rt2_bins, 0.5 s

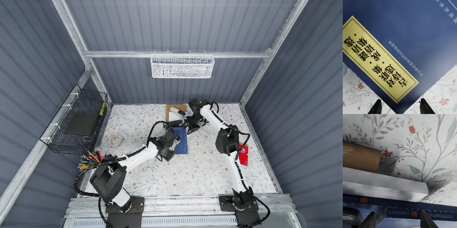R 425 -57 88, -14 39 -91, -95 -32 1, 49. L 258 69 84, 24 -22 -94, -70 -71 -1, 44. Camera -98 55 913, 63 -1 -78, -1 -100 0

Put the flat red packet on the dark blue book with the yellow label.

0 125 131 145 129 131 128 101 131 128 150 125 124 126 112
